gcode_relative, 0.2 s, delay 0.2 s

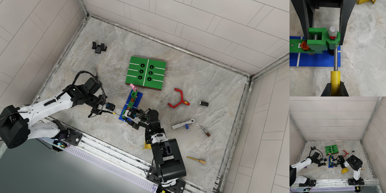R 225 24 77, -1 96 -28, -100 -1 0, 46. L 207 101 98, -2 -69 -73, -100 -2 5, 12. Camera 128 -128 1012, 24 10 -97, 40 -92 0

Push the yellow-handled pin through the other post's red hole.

T1 G91 G1 X0.1 Y-0.2 Z0.0 A0.0 B0.0 C0.0 S1.0
T2 G91 G1 X0.6 Y-0.2 Z0.4 A-0.1 B-0.2 C0.1 S0.0
